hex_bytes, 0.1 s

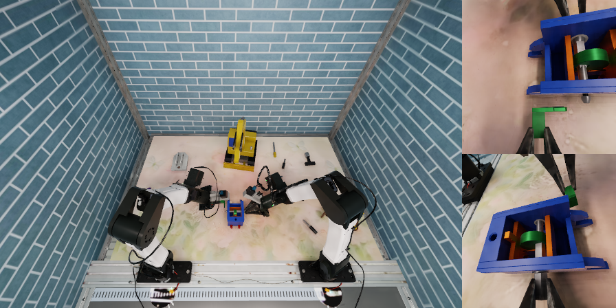R 81 842 368, -83 52 -18, -2 29 96, 13. L -53 834 410, 63 75 17, 2 20 -98, 11. Camera 874, 1 77 64, 100 -1 0

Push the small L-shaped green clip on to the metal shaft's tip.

800800800800800800FE8804808805800800800FFF
